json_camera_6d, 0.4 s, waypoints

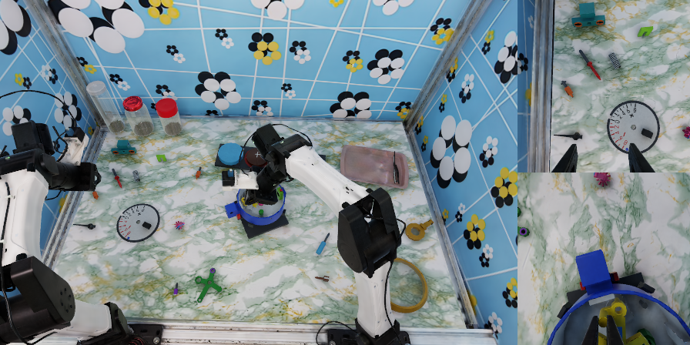R -27 76 875, -49 55 68, -11 -81 58, 7. L -433 15 811, 1 7 100, 100 2 -1, 42. Camera 884, 1 -56 -83
{"right": {"position": [-0.027, 0.076, 0.875], "rotation": [-0.864, -0.211, -0.457, -0.108, -0.809, 0.578], "gripper": 0.007}, "left": {"position": [-0.433, 0.015, 0.811], "rotation": [0.021, -0.997, 0.074, 1.000, 0.021, -0.007], "gripper": 0.042}}

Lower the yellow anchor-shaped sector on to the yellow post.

{"right": {"position": [-0.028, 0.078, 0.878], "rotation": [-0.861, -0.221, -0.457, -0.102, -0.806, 0.583], "gripper": 0.000}, "left": {"position": [-0.433, 0.015, 0.811], "rotation": [0.022, -0.997, 0.073, 1.000, 0.021, -0.007], "gripper": 0.043}}
